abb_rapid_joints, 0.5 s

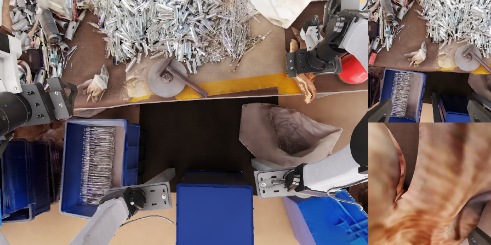R joints -16 109 69 -51 0 -12, 313 -317 12, -3 2 -100, -7 -100 -2, 86. L joints 12 78 99 -84 7 12, 281 275 308, 47 -2 -88, -4 -100 0, 92. Camera 146 -23 699, 10 11 -99, -14 -98 -13
T_ROB_R: MoveAbsJ [-15.7,109.0,68.7,-51.0,-0.1,-11.7], vmax, fine, tool0;
T_ROB_R: g_MoveTo 86.1;
T_ROB_L: MoveAbsJ [11.7,77.6,98.8,-83.6,7.2,11.9], vmax, fine, tool0;
T_ROB_L: g_MoveTo 92.0;

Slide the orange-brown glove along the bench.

T_ROB_R: MoveAbsJ [-1.3,104.2,67.8,-53.0,0.5,33.5], vmax, fine, tool0;
T_ROB_R: g_MoveTo 82.7;
